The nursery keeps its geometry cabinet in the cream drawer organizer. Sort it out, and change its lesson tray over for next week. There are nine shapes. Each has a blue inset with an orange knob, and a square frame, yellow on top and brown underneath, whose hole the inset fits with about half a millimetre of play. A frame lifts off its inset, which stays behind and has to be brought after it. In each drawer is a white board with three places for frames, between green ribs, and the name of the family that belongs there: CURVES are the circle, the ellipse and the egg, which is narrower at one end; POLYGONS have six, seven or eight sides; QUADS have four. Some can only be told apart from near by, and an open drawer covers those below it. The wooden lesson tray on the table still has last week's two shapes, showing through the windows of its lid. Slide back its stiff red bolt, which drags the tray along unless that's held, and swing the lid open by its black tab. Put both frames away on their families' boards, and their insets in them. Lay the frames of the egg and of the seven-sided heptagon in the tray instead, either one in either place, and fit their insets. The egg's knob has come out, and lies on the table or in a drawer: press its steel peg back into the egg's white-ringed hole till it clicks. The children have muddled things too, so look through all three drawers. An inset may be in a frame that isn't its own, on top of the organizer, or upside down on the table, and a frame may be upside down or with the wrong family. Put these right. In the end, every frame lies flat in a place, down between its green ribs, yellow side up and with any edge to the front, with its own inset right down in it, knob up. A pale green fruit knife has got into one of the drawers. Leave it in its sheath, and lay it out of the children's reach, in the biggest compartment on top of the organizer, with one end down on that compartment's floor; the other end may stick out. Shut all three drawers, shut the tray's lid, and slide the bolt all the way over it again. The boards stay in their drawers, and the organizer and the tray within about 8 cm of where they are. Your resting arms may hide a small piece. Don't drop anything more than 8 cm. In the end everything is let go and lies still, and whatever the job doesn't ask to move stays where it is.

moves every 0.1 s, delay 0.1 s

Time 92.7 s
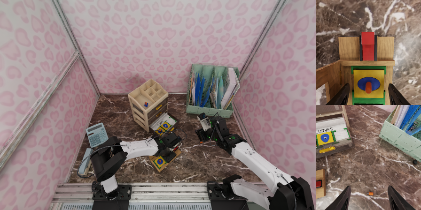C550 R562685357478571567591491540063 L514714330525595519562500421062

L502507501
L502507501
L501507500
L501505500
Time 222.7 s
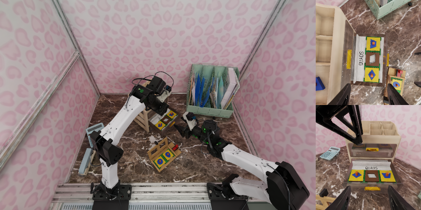C550 R526664358428519567568499573063 L504655373531588537575501434058

R501457482511496515500 L521523514502504497500
R502456480511496516500 L520523512502504497500
R504461481510497514500 L518520510502504497500
R505458480511497515500 L516517509502504497500
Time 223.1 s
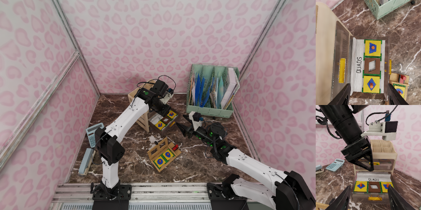C550 R528652353426502567567500574063 L508663376531588536575501433058

R506457479511496515500 L515515508502504496500
R507460479510496514500 L513515506502503497500
R508458477511496514500 L512515505502503497500
R508460477510496514500 L511511504502503497500
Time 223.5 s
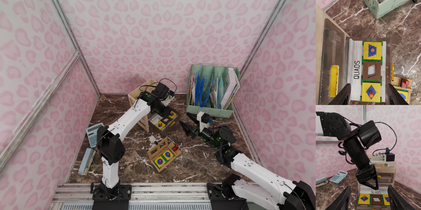C550 R530639348425484565565500576063 L510669377532588536574501433058

R508464478509496513500 L511509504502503497500
R506473483507496510500 L510505503502503497500
R502485489504497506500 L510509502502503497500
R499495494501498503500 L509513501502503497500
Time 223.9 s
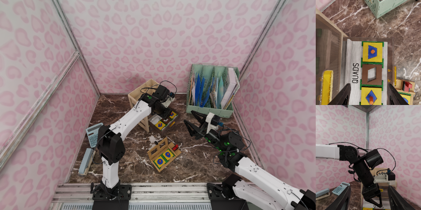C550 R533628342426469560563500577063 L510672378532587536574501433058

R498500497 L508514501502503497500
R499501498 L508508501502503497500
L509501503503503496500
L509499503504503496500
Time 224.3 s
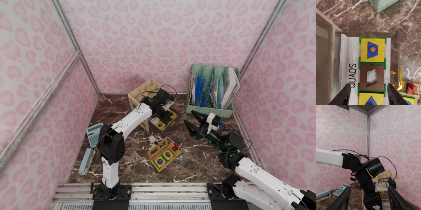C550 R532627341426468559563500578063 L510679378532588535574500433058

L508502501503503497500
L507503500502503497500
L507501500503503497500
L508498501503502497500
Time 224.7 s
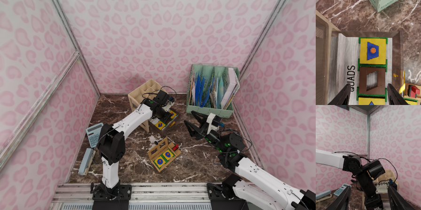C550 R532628341426468559562501578063 L511682378532588535574500432058

L507495500503502497500
L507491501503502496500
L506492500503502497500
L506492500502502497500
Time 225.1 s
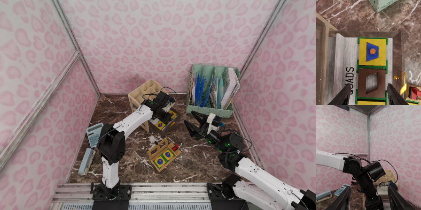C550 R532628341426467559562501578063 L511683378532588536574501432058

L505492499502502497500
L505492499502502497500
L504493499502502498500
L503493499
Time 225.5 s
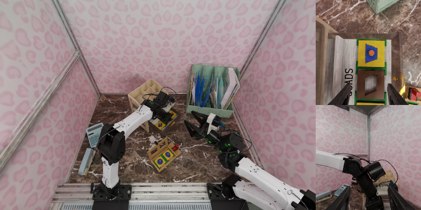C550 R532628341426467559562501578063 L512683378534587536573500432058

L501495500
L500497500
hold
hold
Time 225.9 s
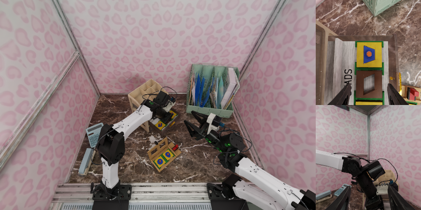C550 R532628341426467559562501578063 L513682378535586537572500431058

hold
L499505501
L498510501
L498514501
L498515501
L499511502
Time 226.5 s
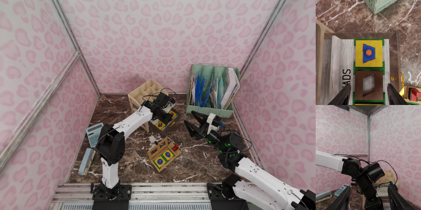C550 R532628341426467559562501578063 L512684378535586537572500431058

L500509503
L499509503
L499508503
L499509502
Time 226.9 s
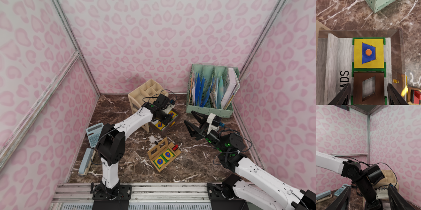C550 R532628341426467559562501578063 L512686378535586537572500430058

L499508502
L499508501
L499507501
L498506500
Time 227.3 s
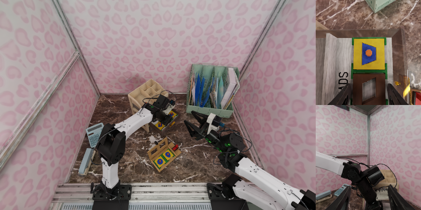C550 R532628341426467559562501578063 L513688378536585538572500430058

L497505500
L498505500
L498505500
L498505500
L498505500
L499504499
L499504499
L499503499
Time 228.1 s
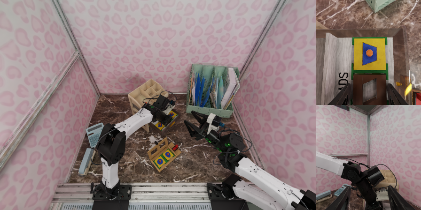C550 R532628341426467559562501578063 L513688378536585538572501430058

L499503499
L500503500
L500502500
L500502500
L500502500
L499502500
L500502500
L500502500
L500502500
L500502500
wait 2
L501501499499499500481
L503501498499500500481
L502499500500499500490
L501499501501499500491
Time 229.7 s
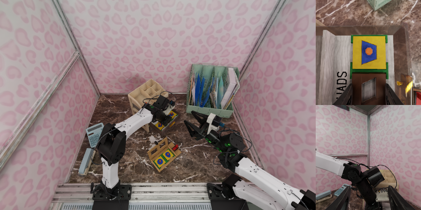C550 R532628341426467559562501578063 L512689378535586536572500430049

L501499501501499500491
L501499501501499500491
R494498504 L501497501
R489497509 L501495501
R485495513 L501491501502499499490
R486487515502501502500 L501487501503500498490
R492483510504502503500 L501481501505500497490
R499478504506502504500 L501475501506500497490
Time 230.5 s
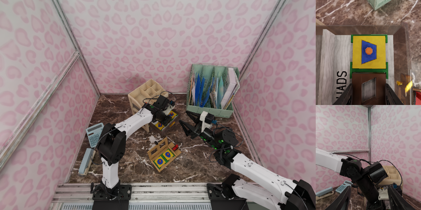C550 R527632345424473559561503580063 L512689378535586536572500431049

R502479501506502504500 L501465501506500497490
R502482501505502503500 L501454501506500497490
R502484501504502503500 L501448500505500496490
R502485501504502502500 L501448499505500496490
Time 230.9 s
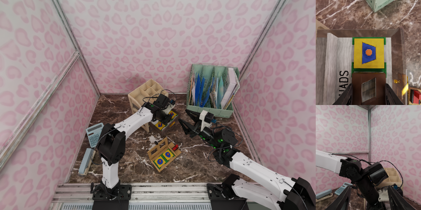C550 R526630345424471559561502579063 L512687378535586536572500431049

R502487501503501502500 L504456492502500495490
R501493501 L507460487500501494490
R500498501 L517461478497501489490
L525460471494502484490
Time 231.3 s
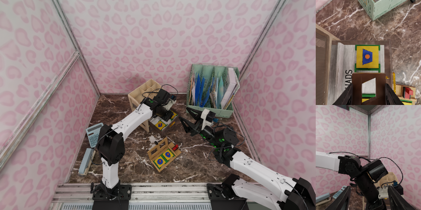C550 R527626345426467558562501579063 L514677378538585536572498431049

L521464474495502485490
L521461473493501481490
L522458472491500479490
L520454471489499475490
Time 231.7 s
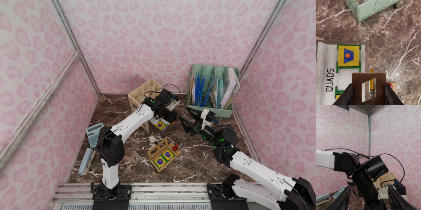C550 R527626345426467559562501579063 L521673370547584528570483431049

L518451471487499474490
L512449474487498473490
L507450478486497473490
L501450483486496473490
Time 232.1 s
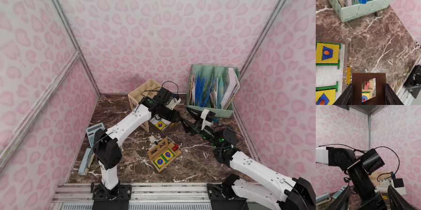C550 R527626345426467559562501579063 L526664363563576517566459437049

L496449488486495474490
L491446491487495473490
L488443492488495473490
L486441493489496473490
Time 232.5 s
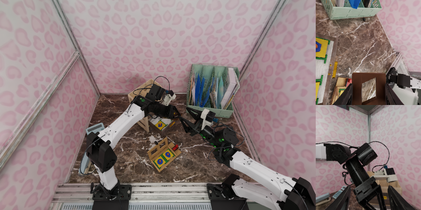C550 R527626345426467558562501579063 L524654361576564511560436452049

L486439493489496473490
L491442490488499473490
L495445486487501473490
L503451480487504476490
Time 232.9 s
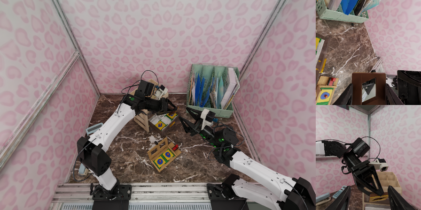C550 R527626345426467559562501579063 L519641361588547509547418468049

L508456477489507479490
L509460477491508482490
L505467482496506486490
L505471481497506489490
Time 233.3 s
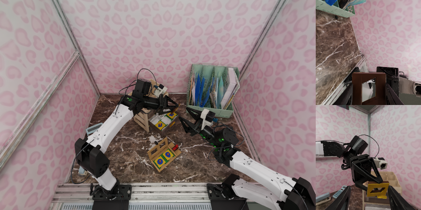C550 R527626345426468559562501579063 L521634358594533501533407481049

L505473480499506490490
L505474480499507491490
L503475481500506491490
L502476482500506492490
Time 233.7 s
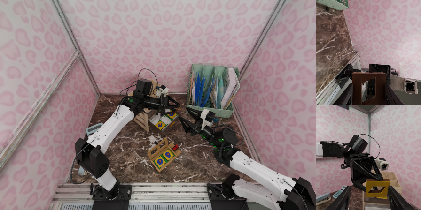C550 R527626345426468559562501579063 L523632356596528496528405487049

L503477482501506492490
L503477482501506492490
L501479484502505493490
L499481487503504494490
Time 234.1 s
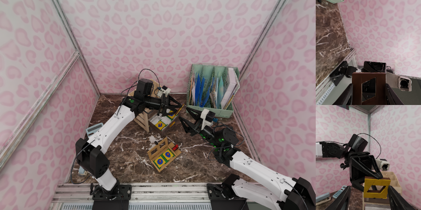C550 R527626345426468559562501579063 L525630353597524491524403492049

L497482489505503495490
L497483489505503495490
L497484490506502495490
L497484490506502495490
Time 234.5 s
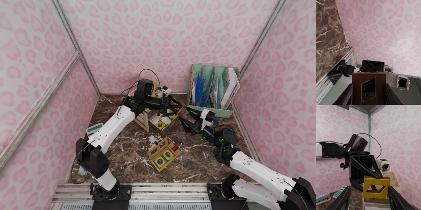C550 R527626345426468559562501579063 L525629353597523490522403493049

L497485491505502496490
L499488494504502497490
L500495497
hold
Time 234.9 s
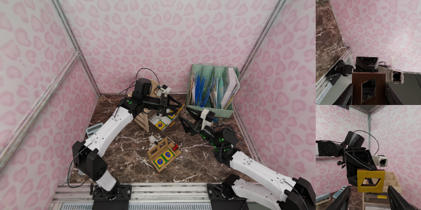C550 R527626345426468559562501579063 L524625350597520489518402489049

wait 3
R497499503499501500500
R495498506498501500500
R495498507
R494500507
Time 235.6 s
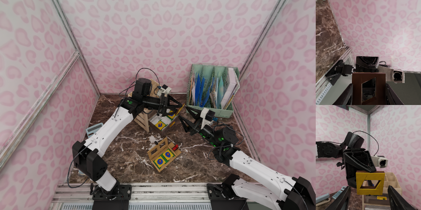C550 R526625346426467559562501578063 L524625350597519488518402488049

R494502506
R493502505
R494501505
R494500505
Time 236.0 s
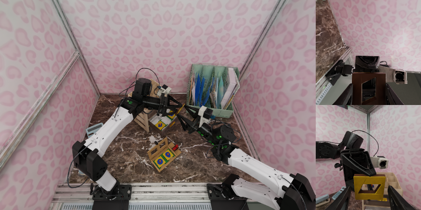C550 R524625348426468559562502578063 L524625350597519488518402488049

R496500504
R496501503
R498501502
hold
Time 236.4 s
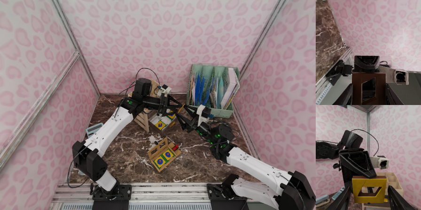C550 R523625349426469560562502578063 L524625350597519488518402488049

hold
hold
R499499500500501501476
R500499500500501501476
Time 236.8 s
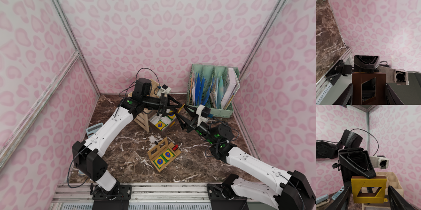C550 R523625349426469560562503578058 L524625350597519488518402488049

R500498500501500501487
R501499500501501501490
R501499500501500501490
R501499500500500501491
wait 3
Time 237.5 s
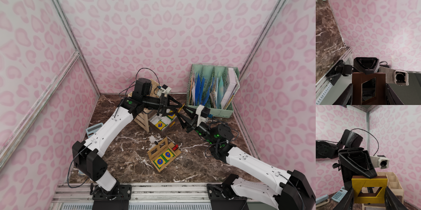C550 R523625349426469560562503578049 L524625350597519488518402488049

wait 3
L500500501500499500515
L500500501500499500515
L500501501500499500511
R499503500
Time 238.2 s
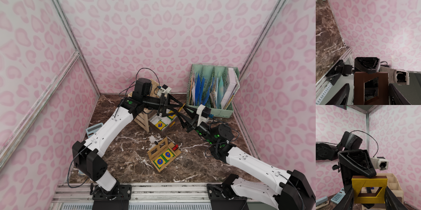C550 R523624349427467560563503578049 L524625350597519488518402488062

R499504500
R499504500
R499504500
R499504500
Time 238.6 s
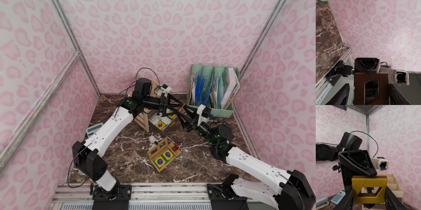C550 R523624349427467560563503578049 L524625350598519489518402487062

R498504500 L491500507
R498504500 L483498513
R499503500 L475497517500498502500
L471494518500496504500
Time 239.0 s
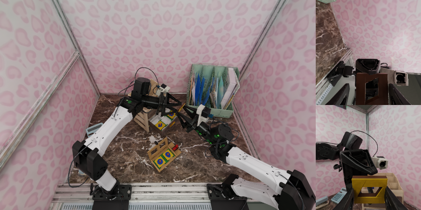C550 R523624349427468560563503578049 L523625352598520490518402488062

R507507494499500498490 L474496507501493507500
R515514488498500497490 L477499498500489511500
R515528488493501493490 L481504492500487513500
R511538491488501490490 L480500488502485514500
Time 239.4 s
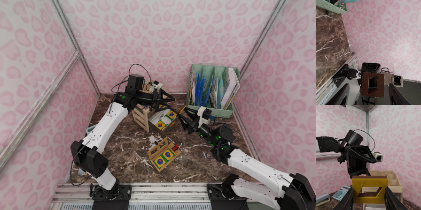C550 R525627347426470561563504578049 L515626358596527500527404492062

R503539497487501489490 L483496487504487511500
R501549500484502487490 L482498487504487512500
R502554501482502485490 L481503488503486513500
R503546501485503487490 L483507491501487512500
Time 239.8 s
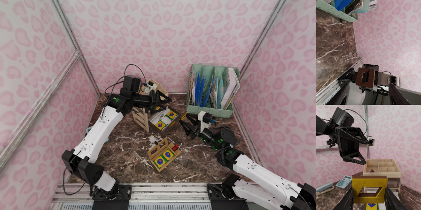C550 R527637345424485564563507577049 L511625356592537514538408493062

R505545499485504486490 L480508489501486513500
R507548497484505485490 L477508488501484514500
R506540497487504487490 L480506490501487512500
R508542495485504486490 L476506489501486513500
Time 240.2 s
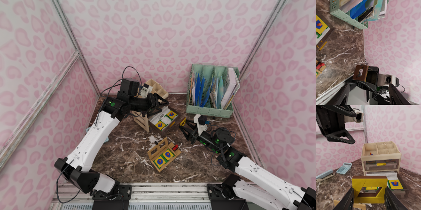C550 R528649344425504566566511574049 L506626354584547527549413496062

R510545494484504484490 L473508489501484514500
R512547490482505482490 L468510487500481516500
R514545488481505481490 L465510486500480517500
R515540487481506480490 L462512490500479518500
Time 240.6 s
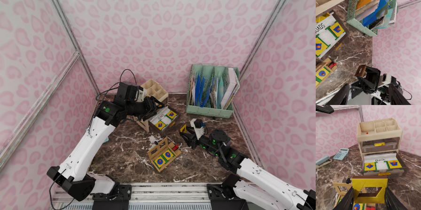C550 R531663341429528565570514570049 L500627351573555539560420501062

R516535488481506481490 L461516493499478519500
R517532488481506481490 L459517495499478520500
R517534488481506481490 L458516495499478520500
R517536486480506480490 L466511495500483515500
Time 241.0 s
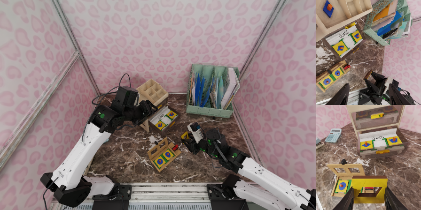C550 R534674337439552559575514565049 L492631349555566552571431513062

R517535485480506480490 L475505496500489510500
R517534486480506480490 L483501496500493506500
R517534486481506481490 L488501496500496504500
R517534485481505481490 L491499496500497502500
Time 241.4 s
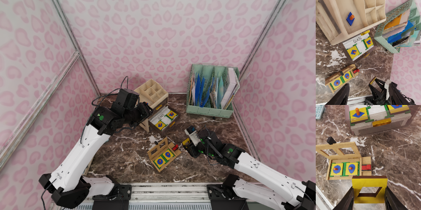C550 R538685332454575547580512559049 L486633349543570557576438520062

R517534484482505481490 L493498495
R517534483482504481490 L494498495
R517534483482504481490 L496498496
R518535482482504481490 L498499498
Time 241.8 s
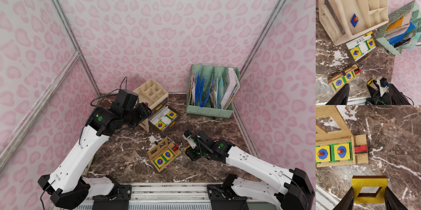C550 R543697327471591531584508554049 L484633348541571558576439522062

R518534481483504481490
R514523486488503486490
R512520489492502489490
R510518492494502492490
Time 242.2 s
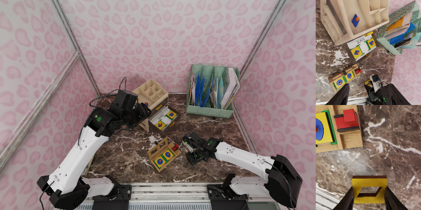C550 R547708321488598515586503550049 L484633348540571558576439522062

R509520493495501492490
R509522494496501494490
R507520496498500496490
R504517498
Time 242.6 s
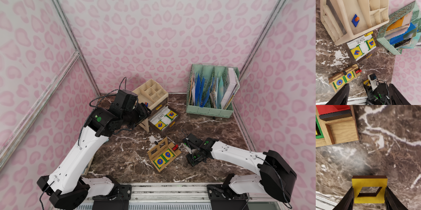C550 R549713320493599509587502549049 L484633348540571558576439522062

R502512500
R502511500
R503511499
R504513498
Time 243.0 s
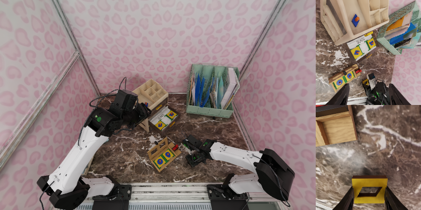C550 R548716320493599510587502549049 L484633348540571558576439522062

R504514498
R504512499
R504509499
R504506499
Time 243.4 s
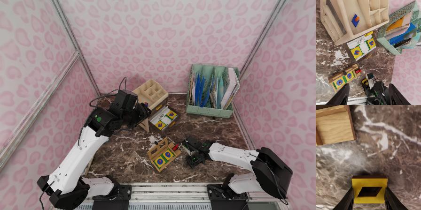C550 R549719320493599510587502549049 L484633348540571558576439522062

R504505498
R505505498500500497490
R505505497499500497490
R505504498499500497490
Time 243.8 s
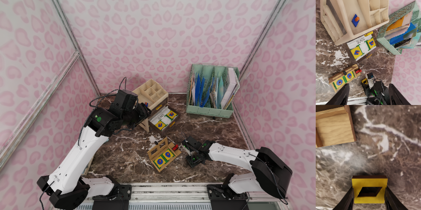C550 R548719320493599510587502549049 L484633348540571558576439522062

R503503499
R502501499
R502500499
hold
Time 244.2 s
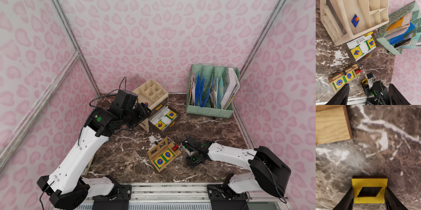C550 R549720319494599510587500549049 L484633348541571558576439522062

hold
hold
R501500499500500500514
R501500499500500500513
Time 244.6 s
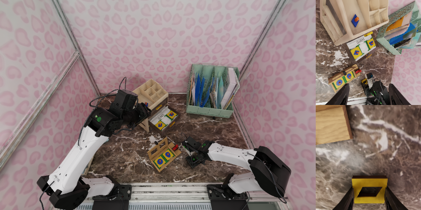C550 R549720320495599510587500549050 L484633348541571558576439522062

R500499500500500500509
hold
R499488501
R499478501
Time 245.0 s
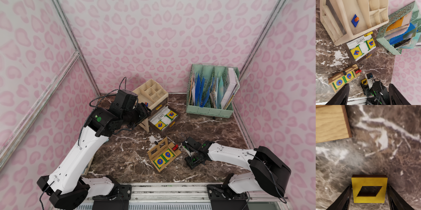C550 R550720319495599509587500549061 L484633348541571558576439522062

R498471503
R497468505502501502500
R498468508504502502500
R501469511505503503500
